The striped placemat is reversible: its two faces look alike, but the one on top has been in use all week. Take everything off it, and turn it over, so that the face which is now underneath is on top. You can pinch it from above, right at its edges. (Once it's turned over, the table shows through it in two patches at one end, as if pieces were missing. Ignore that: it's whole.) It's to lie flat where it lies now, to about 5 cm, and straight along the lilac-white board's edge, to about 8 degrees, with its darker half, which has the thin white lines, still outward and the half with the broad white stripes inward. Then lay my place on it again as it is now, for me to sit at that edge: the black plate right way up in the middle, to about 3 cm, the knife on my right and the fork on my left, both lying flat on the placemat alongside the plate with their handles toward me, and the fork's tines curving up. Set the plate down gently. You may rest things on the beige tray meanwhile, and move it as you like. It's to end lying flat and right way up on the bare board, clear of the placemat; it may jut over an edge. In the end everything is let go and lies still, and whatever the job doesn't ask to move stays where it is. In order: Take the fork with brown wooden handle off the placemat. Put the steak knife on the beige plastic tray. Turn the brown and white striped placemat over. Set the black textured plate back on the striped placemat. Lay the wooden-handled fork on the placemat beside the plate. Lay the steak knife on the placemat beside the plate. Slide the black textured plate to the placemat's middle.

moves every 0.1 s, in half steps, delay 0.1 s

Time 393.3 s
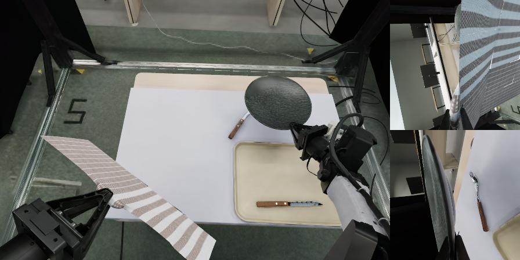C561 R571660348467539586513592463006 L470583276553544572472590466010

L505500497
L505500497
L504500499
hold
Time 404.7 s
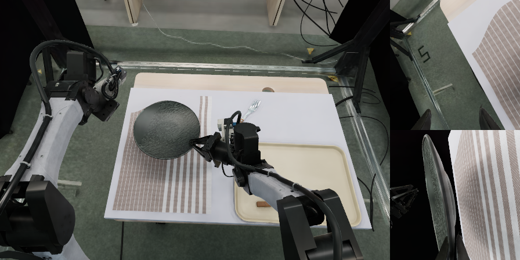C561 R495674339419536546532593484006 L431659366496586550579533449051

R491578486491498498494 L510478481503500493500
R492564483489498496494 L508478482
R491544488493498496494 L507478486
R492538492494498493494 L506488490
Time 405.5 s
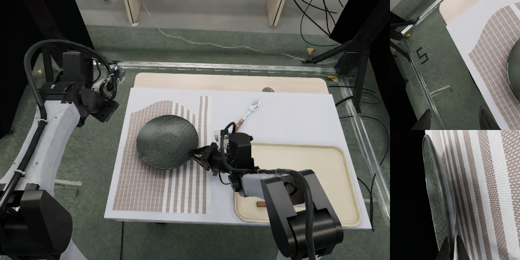C561 R495689337420542542535591478006 L433656364499586552581531450051

R492524502500498490494 L500504500
R493514504500500492494
R493514504501500494494
R492514502
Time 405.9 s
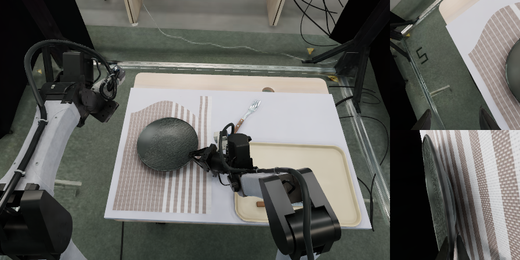C561 R495691337420544542538590478006 L433656363499586552581531450051

R492514502
R492516502
R494514501
R498514500
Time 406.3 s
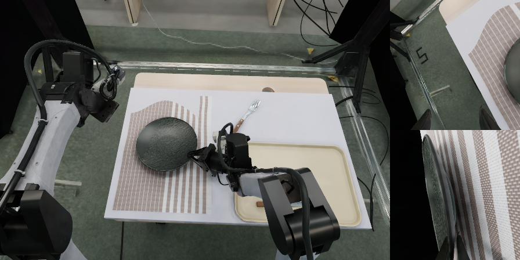C561 R494691337420544542539590479006 L433656363499586552581531450051

R502514500
R502512500
R501512498
R501512498
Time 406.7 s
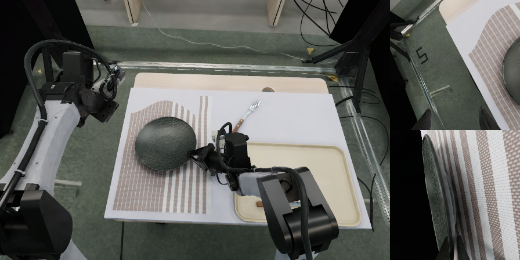C561 R493691337420544542539590480006 L433656363499586552581531450051

R503512495
R503510495
R503508497
R503508497
R503508497
R501506498
R501506498
R503506497
R503506497
R503506497
R501506498
R501506498
R501506498
R501506498
R501506498
R501506498498502499514
R501504498498502499508
R502498500500500502505
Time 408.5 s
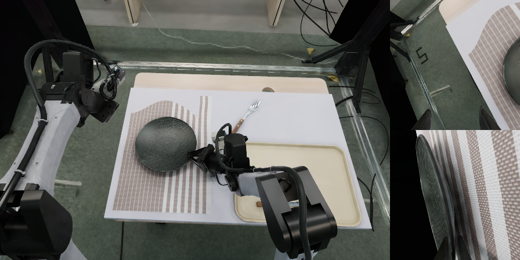C561 R494694337422547542540588477013 L433656363499586552581531450051

R497484503505496503500
R496484501505496503500
R496486501505496503500
R498486500505496503500
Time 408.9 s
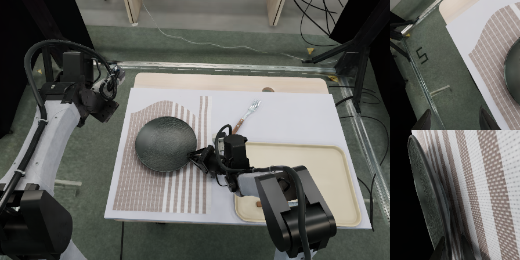C561 R494694337422547542541588475015 L433656363499586552581531450051

R499486502505496503512
R499488502502498501512
R498488500502498501506
R500494500
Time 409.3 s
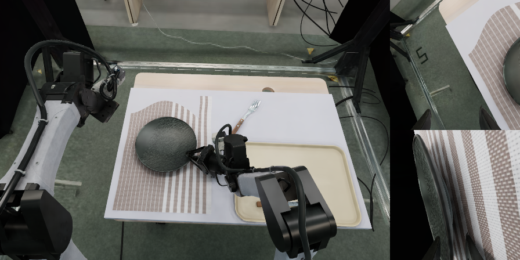C561 R493693337422546542540589477026 L433656364499586551581531450051

R500494502
R498494500
R515484492 L514504499
R533474484 L526506498
R548456477 L544512496501500496500
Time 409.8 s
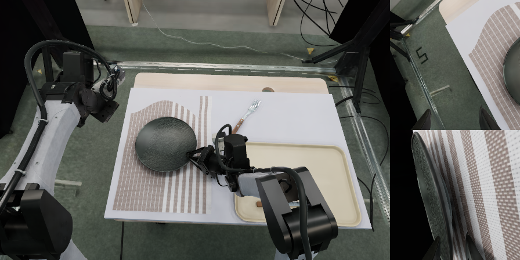C561 R494693335422548540541588475026 L433656363499586551581531450051

R555438479507498503500 L563516496501500494500
R551408482513496503500 L581518494502500491500
R549388480517492504500 L591516493504498489500
R548398479522484499500 L601520491504496489500
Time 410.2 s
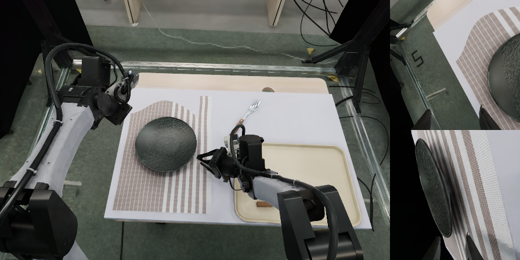C561 R504686330423551539542586470026 L444660363503586551580529447051

R547414481528474496500 L604518490503496487500
R547436489536460488500 L604518490503494487500
R549444497547448483500 L603522491501494487500
R557450497562432477507 L601528491501492487500
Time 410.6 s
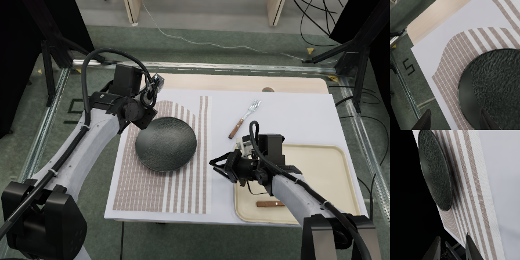C561 R513679322422555529548583472026 L463662362509585553580525445051

R565464497571420471507 L601534491499492488500
R573482495577412468506 L601532491499492488500
R579494496583408467500 L601530491501492487500
R585502497582406463505 L603524495503494487500
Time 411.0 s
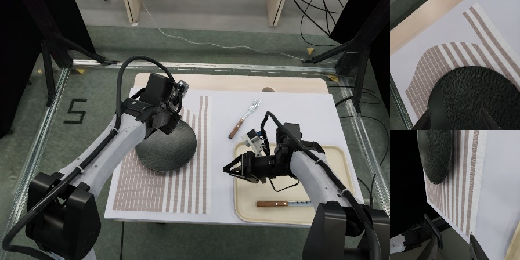C561 R524675315422561509562578504034 L481668360515584552580521444051

R590510491579406459500 L604520496503494487500
R594514489572406457505 L604516498503494487500
R597518484565406454500 L608508504507492486500
R598520481561408453505 L608502506509492484500
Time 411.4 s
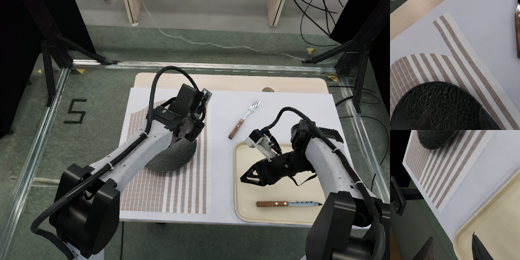C561 R537675310432574497561558554041 L498674357519584551580516443051

R602520479555408452500 L608504506509494484500
R603512474553410453505 L604506507507494484500
R605504474553410453500 L602508507505494487500
R595502474547418454505 L589510510505494487500
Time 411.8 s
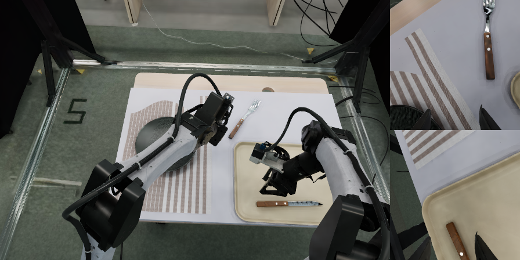C561 R551678305453588491539530587047 L516678357524582552581512442051

R583510470540424458500 L577510513506494488500
R562520475529440467500 L555512516506494490500
R545526481522452472500 L544512521506494492500
R520532489514468482500 L530510522507494494500
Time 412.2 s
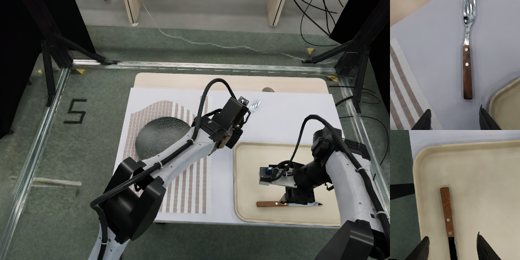C561 R561680301473596496508507599050 L527683357527581552581510442051

R504536493509482488500 L523508521507494494500
R500524498504492493500 L518498516505494495500
R500510502503496495500 L513490513505496495500
R500500508505498497500 L512484509505496495500
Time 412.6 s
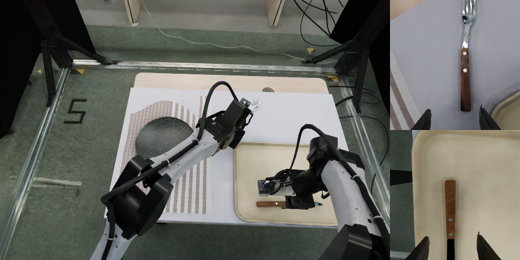C561 R563685299478597496499504600051 L530687359527581552582509444051

R500500508505498497500 L510482508505498495500
R500500508505498497500 L510482508505498495500
R500500508505500497500 L510484508505498497500
R501498506 L510484508505498497500
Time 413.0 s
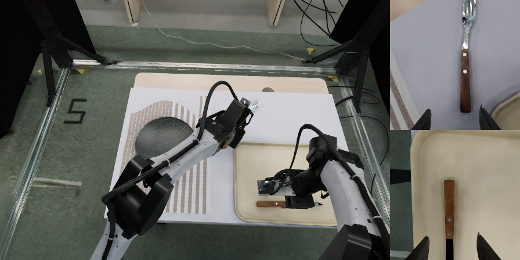C561 R563685299479598497498503600051 L530687359527580553582509444051

L507490504
L504498501
hold
hold
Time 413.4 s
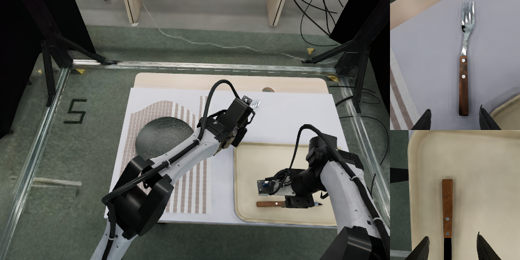C561 R563685299479598498498501600051 L531685360528579555583509445051

hold
R496514493 L516512515
R492528485 L531522528500502500500
R490536482 L536536533
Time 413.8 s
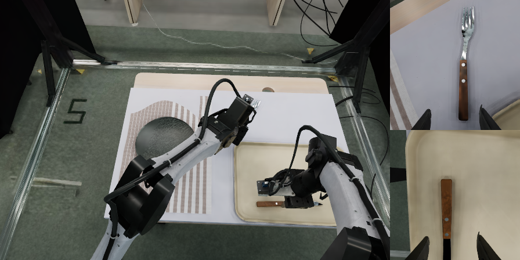C561 R563686299480598499498500600051 L533685362529578556583509445051

R492536485 L535544529497504503500
R496534491 L525542519497504503500
R496532493 L517540510
R497532495 L508536500
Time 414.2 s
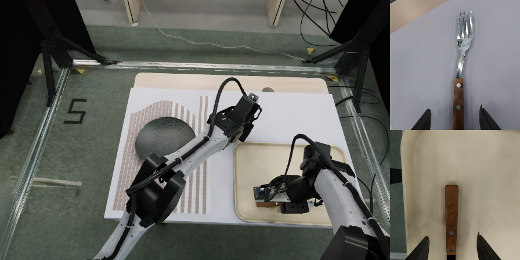C561 R562692298480598500498499600051 L538692368528578555583509445051

R497532495 L503538497
R499526494494502501500 L503526495
R498520492492502502500 L498522492
R499514494492502502500 L495522489495504503500
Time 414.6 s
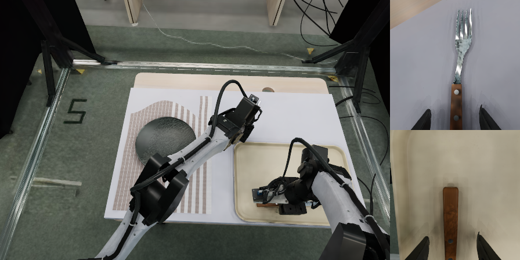C561 R562695298481598501498498600051 L540694369529577556583509445051

R497512495493502504500 L495522489495504503500
R497512497495502503500 L495522489495504503500
R497510497495502503500 L495522489495504503500
R499508496497502503494 L496520491497504503494
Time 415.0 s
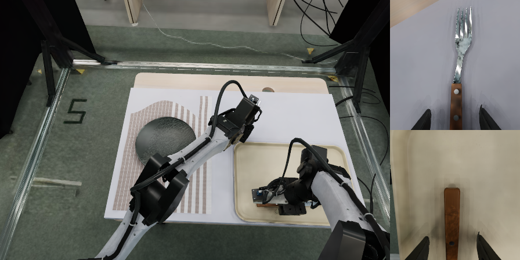C561 R562695297480598500498500600051 L539695369529578556583509445051

R500504498499500502494 L497512495499504502494
R500502500498500500488 L497508495499504502488
R500502500500500500488 L495508495497502503488
R500500502500500500488 L495506495497502503488
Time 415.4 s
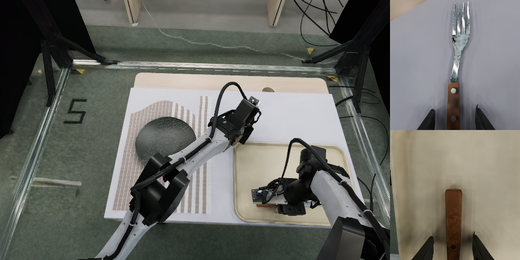C561 R562696297480598498498501600038 L540696368530578555582508443039

R500498502500500500488 L493506497499500502488
R500498502500500500488 L493504497499500502488
R500498502500500500488 L491504498499498502488
R500498502502500500488 L492504500499498502488
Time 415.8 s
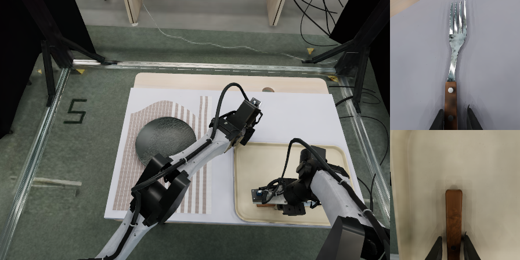C561 R562696297480598498498501600019 L541697367531578554581508442022

R501498504502500500490 L490504502499498502490
R500498502500500500492 L492502502500498502492
R500498502500500500492 L493502504500498502495
R500498502502500500495 L492502502500498502495
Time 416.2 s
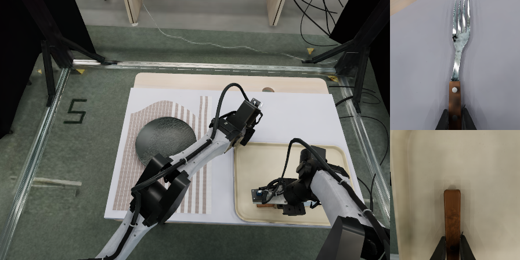C561 R562696297480598498498501600015 L541697366531578554581508442015

R501498504502500500504 L495502503500498502504
L495502503
L495502503
L497500505
L497502503
L497502503
L497500503
L497502503
L497500503
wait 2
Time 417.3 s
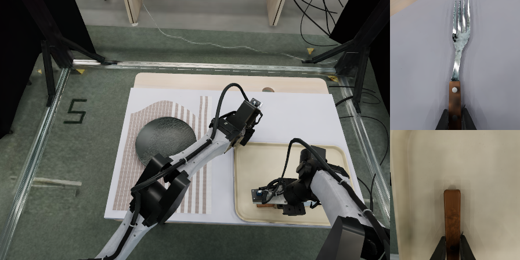C561 R562696297480598498498501600015 L541697367531578554581509442015

R500476502 L499488502492500492500
R499452502 L500474500485500481500
R492432508 L504448501473500465500
R485424514506502499500 L512424499464500451500
R467436516506502499500 L520408499465502445500
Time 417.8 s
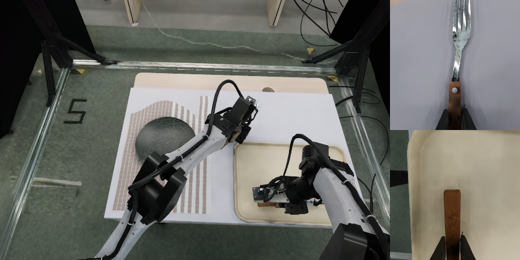C561 R561690296479598497498503600015 L537697367532582547582501443014

R453450517506504499500 L535394500471504439500
R424470518 L535386500483514442500
R404482520502508501500 L528380498492522448500
R376490523500512502500 L497380505507534461500
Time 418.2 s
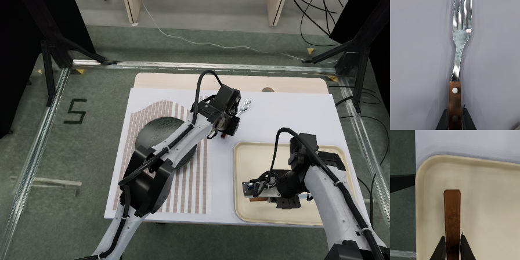C561 R551683299481598498496501600015 L532695368544584533582477448014

R358494527500516502500 L468380512522542472500
R347496529500518502500 L436380525541558482500
R345500530499522502500 L415384532555568489500
R346506527494524501500 L404390537565578495500
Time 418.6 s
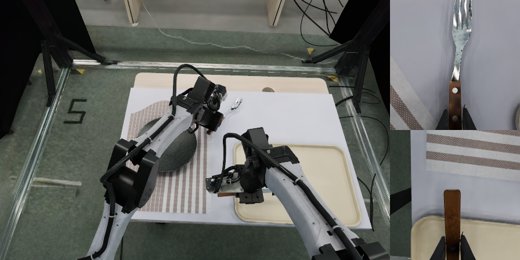C561 R527682303481598500494499600015 L518693370551582526574474437014

R349506529494524501500 L401396535569582498500
R361508530496522501500 L403400535572586502500
R373510527498522499500 L399404534573588504500
R390514523497518497500 L399404536575588503500
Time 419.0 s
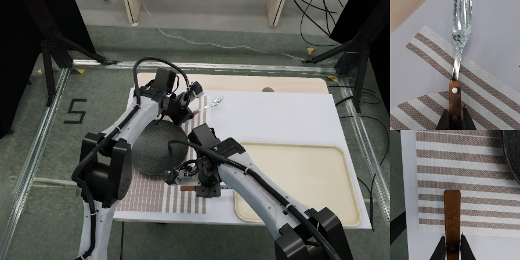C561 R500683307479598499498501600015 L493691376554580525550493414014

R399518523499516496500 L404400545579586502500
R405524522501514498500 L427406550576578499500
R406528520501510498500 L449430545567572497500
R409532517501508496500 L479468532548560495500
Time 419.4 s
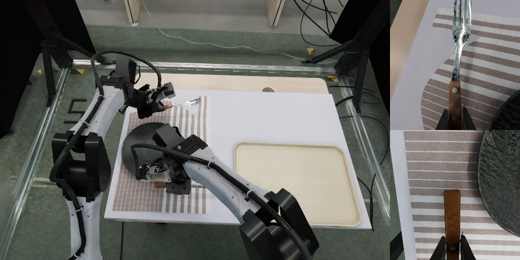C561 R482686309479598499503501600015 L470684380557578526519518404014

R409534517501508496500 L496490526535548492500
R429532514501508496500 L515504521522534491500
R447528512501506498500 L525508521514524489500
R468526514501506498500 L531508519509518488500
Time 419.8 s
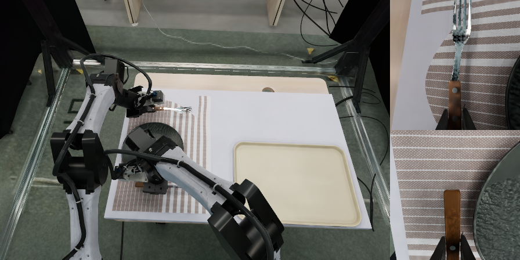C561 R467690311479598499504502600015 L463690381558579520500525403014

R475528516 L531508519507512486500
R481534517 L531500519509510486500
R483538514 L531496519511508485500
R490528510 L530496514509508486500
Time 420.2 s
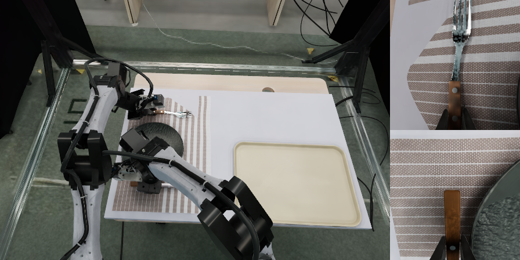C561 R463694312479598500506502600015 L463696382559579517497523403014

R494518508 L529496512509506486500
R496508509 L529496510507506486500
R496508509 L530498505505506487500
R496508507 L528498504504506489500
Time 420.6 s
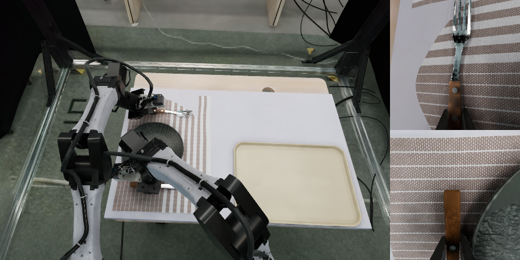C561 R463696312479598499506502600015 L464696383560578518496526403014

R496508507 L528498504504506489500
R497508507 L525498502504506491500
R499506506 L519498502502504491500
R503504505 L513498501
